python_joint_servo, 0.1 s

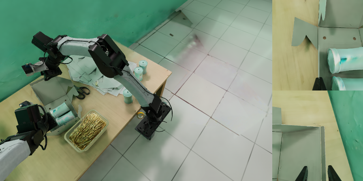R joints 15 132 117 -40 -24 -61, 542 -76 124, 40 53 -75, 92 -23 33, 33. L joints -36 98 54 -5 -12 -19, 367 61 70, 64 -21 -74, -25 -97 6, 2. Camera -116 4 711, 35 -43 -83, -78 -63 0
right.servo_j([0.263, 2.297, 2.042, -0.705, -0.418, -1.057])
right.gripper.move(0.033)
left.servo_j([-0.637, 1.714, 0.939, -0.088, -0.213, -0.337])
left.gripper.move(0.002)

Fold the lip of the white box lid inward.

right.servo_j([0.263, 2.300, 2.043, -0.709, -0.414, -1.055])
left.servo_j([-0.634, 1.715, 0.933, -0.102, -0.217, -0.332])
left.gripper.move(0.000)
